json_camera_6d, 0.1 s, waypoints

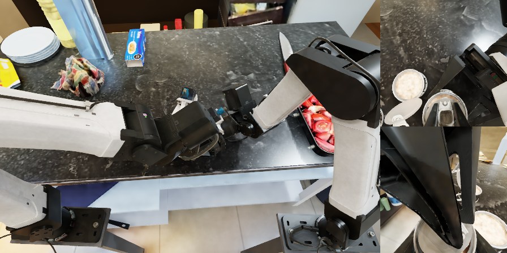R -8 48 580, -92 39 -8, -38 -80 46, 63. L -11 22 550, 20 -9 97, 95 26 -18, 20. Camera 562, -1 -56 -83
{"right": {"position": [-0.008, 0.048, 0.580], "rotation": [-0.119, -0.450, -0.885, -0.381, -0.802, 0.459], "gripper": 0.063}, "left": {"position": [-0.011, 0.022, 0.550], "rotation": [0.235, -0.963, -0.135, 0.950, 0.257, -0.177], "gripper": 0.020}}

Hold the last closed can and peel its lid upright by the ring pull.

{"right": {"position": [0.004, 0.056, 0.609], "rotation": [-0.231, -0.494, -0.838, -0.295, -0.785, 0.544], "gripper": 0.023}, "left": {"position": [-0.012, 0.005, 0.489], "rotation": [0.230, -0.949, -0.216, 0.933, 0.278, -0.229], "gripper": 0.000}}
